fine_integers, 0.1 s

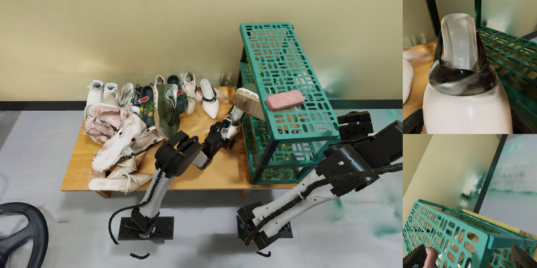R 162 -391 461, 74 -50 -45, -65 -36 -67, 93. L 429 -118 55, 79 -56 -25, -58 -81 -3, 90. Camera -149 26 953, 53 -1 -85, -1 -100 1
16237,-39067,46085,-19295,16888,-15706,9320,42918,-11832,5491,21238,-7051,16568,8992

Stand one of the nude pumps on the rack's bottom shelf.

16235,-39065,46062,-19302,16885,-15704,9320,40036,-14544,8165,18303,-9333,15492,4959
